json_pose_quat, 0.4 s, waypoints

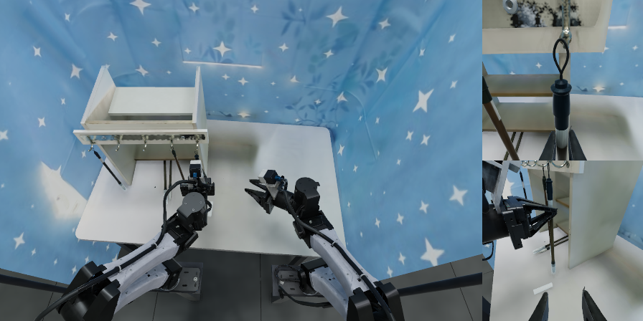R 249 -28 215, 46 87 -18, 88 -47 -1, 29. L 304 143 232, 99 9 -3, 9 -100 -3, 10. Camera -117 10 947, 53 0 -85, 3 -100 2
{"right": {"position": [0.249, -0.028, 0.215], "rotation": [0.334, -0.660, -0.394, -0.546], "gripper": 0.029}, "left": {"position": [0.304, 0.143, 0.232], "rotation": [0.045, -0.719, -0.022, -0.694], "gripper": 0.010}}

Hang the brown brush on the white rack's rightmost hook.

{"right": {"rotation": [0.334, -0.660, -0.393, -0.546], "gripper": 0.030}, "left": {"position": [0.306, 0.138, 0.239], "rotation": [0.028, -0.711, -0.019, -0.702], "gripper": 0.000}}
